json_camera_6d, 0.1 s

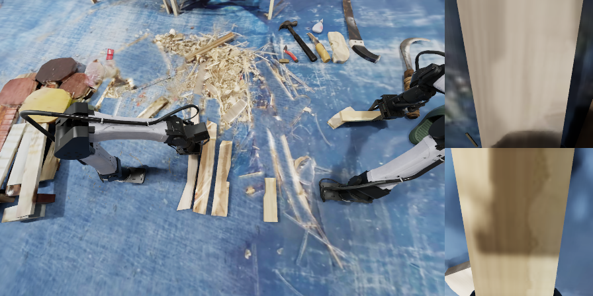R 690 -151 714, -4 27 96, 4 96 -27, 45. L -138 17 735, 6 30 95, 100 -3 -5, 45. Camera 716, -4 -33 -94
{"right": {"position": [0.690, -0.151, 0.714], "rotation": [0.998, -0.023, 0.051, 0.036, 0.963, -0.266], "gripper": 0.045}, "left": {"position": [-0.138, 0.017, 0.735], "rotation": [-0.014, -0.955, 0.297, 0.998, -0.031, -0.052], "gripper": 0.045}}

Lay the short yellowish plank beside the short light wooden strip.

{"right": {"position": [0.691, -0.166, 0.685], "rotation": [0.999, -0.035, 0.028, 0.040, 0.975, -0.219], "gripper": 0.000}, "left": {"position": [-0.141, 0.023, 0.737], "rotation": [-0.005, -0.950, 0.312, 0.999, -0.020, -0.046], "gripper": 0.000}}
